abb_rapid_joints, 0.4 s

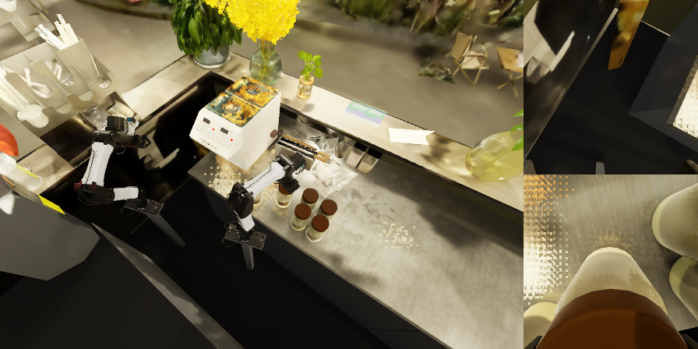R joints -31 86 83 -77 -1 3, 253 -459 198, 17 -8 -98, -55 -83 -2, 80. L joints 13 58 75 -71 5 1, 238 349 282, 59 5 -80, 15 -99 5, 94. Camera -357 -505 1226, 52 16 -84, 29 -96 0
T_ROB_R: MoveAbsJ [-30.8,85.6,83.1,-76.7,-0.6,2.7], vmax, fine, tool0;
T_ROB_R: g_MoveTo 80.2;
T_ROB_L: MoveAbsJ [12.6,57.7,74.8,-70.7,4.9,1.1], vmax, fine, tool0;
T_ROB_L: g_MoveTo 93.6;

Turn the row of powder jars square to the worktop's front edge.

T_ROB_R: MoveAbsJ [-33.3,70.0,68.6,-73.1,6.5,34.2], vmax, fine, tool0;
T_ROB_R: g_MoveTo 62.2;
T_ROB_L: g_MoveTo 94.6;
